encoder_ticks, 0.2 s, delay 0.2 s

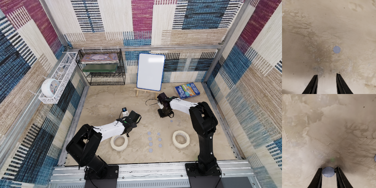R joints 27 119 81 -41 2 9, 379 -116 14, 18 6 -98, 31 -95 0, 21. L joints -39 90 44 -17 -24 -49, 306 148 53, 56 5 -82, 24 -97 10, 33. Camera -120 55 908, 63 0 -78, -3 -100 -2
2359,3397,2971,1582,2070,2154,21,1608,3073,2553,1854,1775,1496,33

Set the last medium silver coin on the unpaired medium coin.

2370,3294,2942,1588,2068,2167,8,1608,3073,2553,1854,1775,1496,33
